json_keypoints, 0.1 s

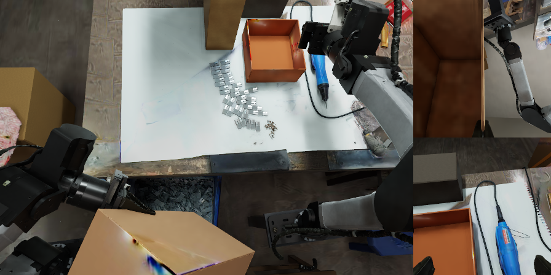R 466 -392 170, 80 -18 -57, -21 -98 2, 93. L 76 65 191, -41 -84 -36, 83 -50 24, 2. Camera 61 -12 727, 27 -9 -96, -12 -99 6
{"right": {"points": [370.4, -370.7, 239.3, 477.9, -337.2, 169.4, 454.4, -447.4, 171.3]}, "left": {"points": [124.7, 166.1, 233.6, 85.1, 59.6, 193.5, 66.6, 70.8, 188.1]}}

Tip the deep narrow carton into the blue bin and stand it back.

{"right": {"points": [370.2, -370.8, 239.1, 477.8, -337.0, 169.2, 454.2, -447.7, 171.1]}, "left": {"points": [123.8, 152.9, 278.1, 97.6, 52.5, 217.0, 82.4, 63.0, 209.4]}}
